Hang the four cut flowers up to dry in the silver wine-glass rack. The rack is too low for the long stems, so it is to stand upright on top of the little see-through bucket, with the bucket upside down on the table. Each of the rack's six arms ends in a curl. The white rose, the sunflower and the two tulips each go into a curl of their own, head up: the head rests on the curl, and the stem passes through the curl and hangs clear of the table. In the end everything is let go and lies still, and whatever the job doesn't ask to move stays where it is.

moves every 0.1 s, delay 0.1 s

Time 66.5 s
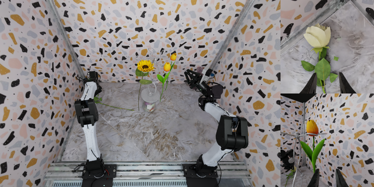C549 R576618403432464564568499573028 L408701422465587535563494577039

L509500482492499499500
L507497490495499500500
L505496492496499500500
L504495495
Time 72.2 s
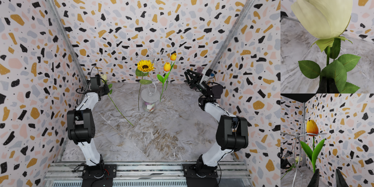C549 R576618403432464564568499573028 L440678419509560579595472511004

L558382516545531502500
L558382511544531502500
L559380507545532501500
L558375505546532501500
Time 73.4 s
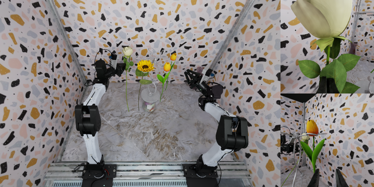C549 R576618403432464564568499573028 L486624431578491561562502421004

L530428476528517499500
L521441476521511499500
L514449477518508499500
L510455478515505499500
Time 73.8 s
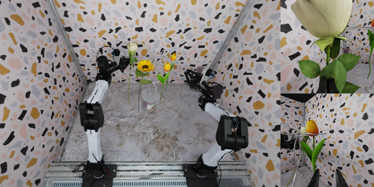C549 R576618403432464564568499573028 L491617430585485551553511416004

L508456480514504498500
L508456481514503498500
L507456482514502498500
L506461483513502498500
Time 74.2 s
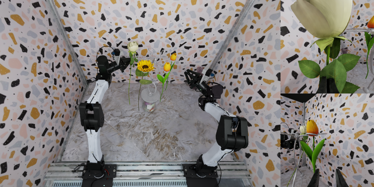C549 R576618403432464564568499573028 L492614429586483548551513415004

L504471487509501499500
L501481490505500499500
L499486493
L499489494
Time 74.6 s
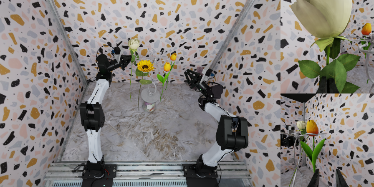C549 R576618403432464564568499573028 L494609426587479545549520415004

L499491495
L499494497
hold
L499503502
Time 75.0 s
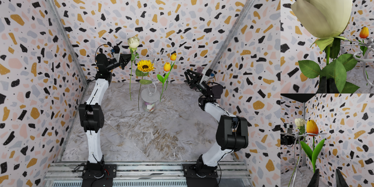C549 R576618403432464564568499573028 L494605424587477545549522416004

L500505504
L500505503
L500505503
L500505503
L500505503
L500505503
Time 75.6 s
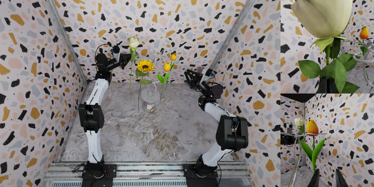C549 R576618403432464564568499573028 L494605424586477545549522416004

L500505502
L500505502
L512507499500505500500
L523509495502509500500
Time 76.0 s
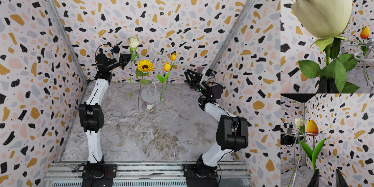C549 R576618403432464564568499573028 L494605425586477545550521416004

L533510492503512500500
L538513491504513500500
L536513493503510500500
L532508492503507500500
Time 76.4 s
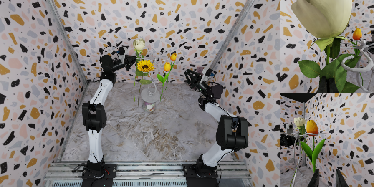C549 R576618403432464564568499573028 L504607422590476537542522412004

L526504489503504500500
L520504488
L510504487
L501495483503499500500
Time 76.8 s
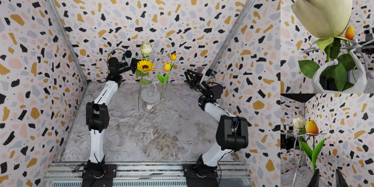C549 R576618403432464564568499573028 L513611419592477532536520409004

L490484481506498499500
L483479482508498499500
L485481487508499499500
L489486493507499499500
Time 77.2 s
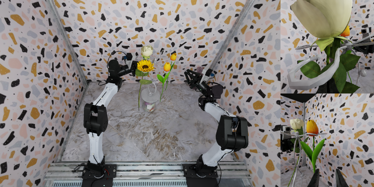C549 R576618403432464564568499573028 L513611413592477533537520409004

L492492497505500500500
L494495498504500500500
L494495498503500500500
L494495498503500500500
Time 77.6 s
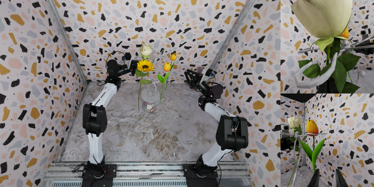C549 R576618403432464564568499573028 L512610413591476533538521410004

L495496498
L497497497
L499497497
L501498497
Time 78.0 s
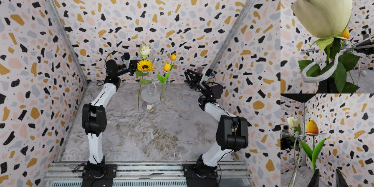C549 R576618403432464564568499573028 L510609414591475533538523410004

L501498497
L500498498
hold
hold
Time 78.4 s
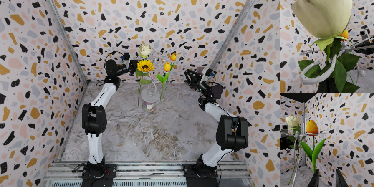C549 R576618403432464564568499573028 L510608413591475532538524410004

hold
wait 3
L498501499500499500500
L495501497500497500500
L492499495500497500500
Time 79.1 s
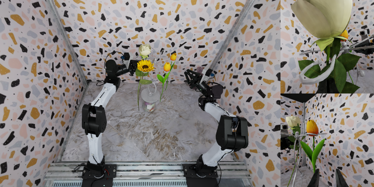C549 R576618403432464564568499573028 L510609412592476532538523410004

L489495494501496500500
L487493497502496499500
L486495500502497499500
L488497505502498498500
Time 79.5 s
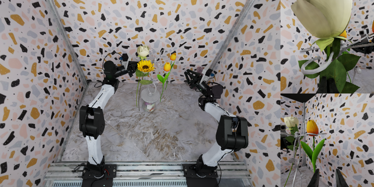C549 R576618403432464564568499573028 L508609410591476534539522411004

L489500508501498498500
L492505509500499497500
L495510511499500497500
L497516512498500497500
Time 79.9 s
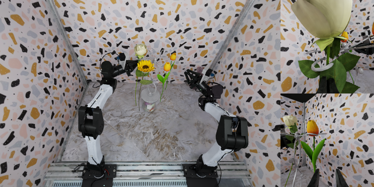C549 R576618403432464564568499573028 L504606410590473535541525412004

L499523515497500498500
L499529517496500498500
L499530518495499498500
L499526516496499498500
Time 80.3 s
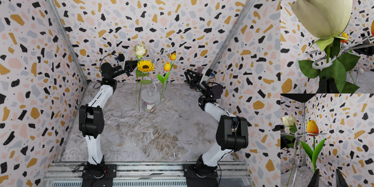C549 R576618403432464564568499573028 L504609411589471534541524412004

L499520514496499499500
L499516513497499499500
L499515513496499499500
L499516513496499499500
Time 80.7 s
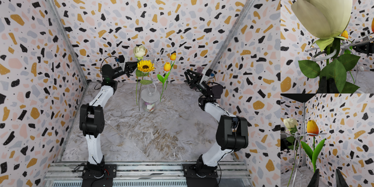C549 R576618403432464564568499573028 L504610411589470534541524412004

L499516514496499500500
L499515513496499500500
L499508508
L499499503
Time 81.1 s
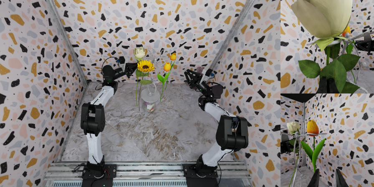C549 R576618403432464564568499573028 L504614415589471535541521411004

L500495500
L500495500
L500496500
L500496499
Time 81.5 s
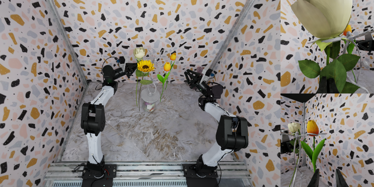C549 R576618403432464564568499573028 L504615415589471535542521412004

L500497499
L500498499
L500498499
L500498499
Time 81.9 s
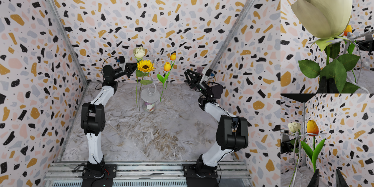C549 R576618403432464564568499573028 L504614415589471536542520412004

L500498499
L500498499501500500524
L500499499501500500524
L500499499501500500515
hold
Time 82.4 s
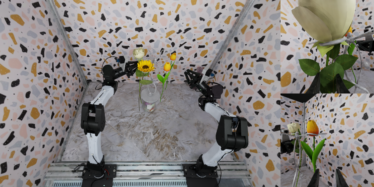C549 R576618403432464564568499573028 L504614415589471536542521412027

hold
hold
L485501492500500500512
L470503486500500500512
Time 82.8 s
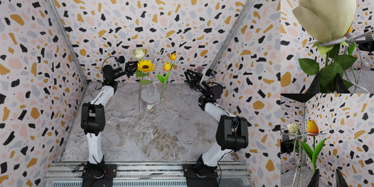C549 R576618403432464564568499573028 L503614415589471536542521412030

L457506480500500500507
L452502474
L451497466503503501500
L451496462503505501500
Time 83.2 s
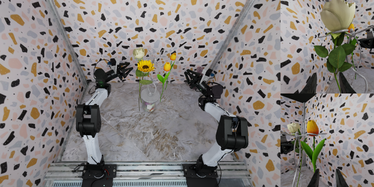C549 R576618403432464564568499573028 L486617413587471541547518413039

L468496468503506502500
L487497476502506502500
L503499483501506502500
L509502487499505502500
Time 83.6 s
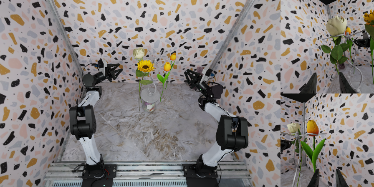C549 R576618403432464564568499573028 L476615408587469539547521414039

L508503490499504502500
L507504491498503502500
L506502493499503501500
L504500496
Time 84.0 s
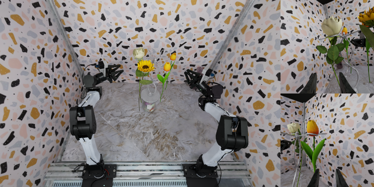C549 R576618403432464564568499573028 L477616405588471536543521412039

L501500499
hold
hold
hold
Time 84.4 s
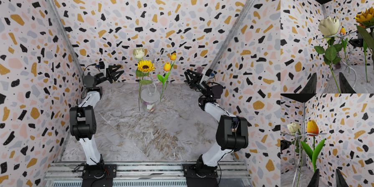C549 R576618403432464564568499573028 L478616405589471535542521412039

hold
hold
hold
hold
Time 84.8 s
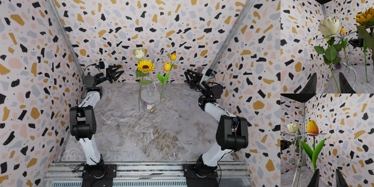C549 R576618403432464564568499573028 L478616405589471535542521412039

hold
hold
hold
hold
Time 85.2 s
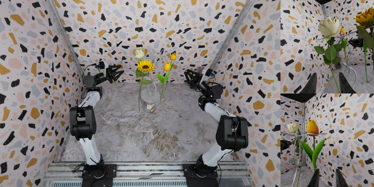C549 R576618403432464564568499573028 L478616405589471535542521412039

hold
hold
hold
hold
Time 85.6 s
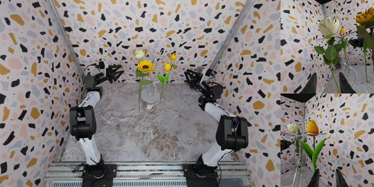C549 R576618403432464564568499573028 L478616405589471535542521412039

done
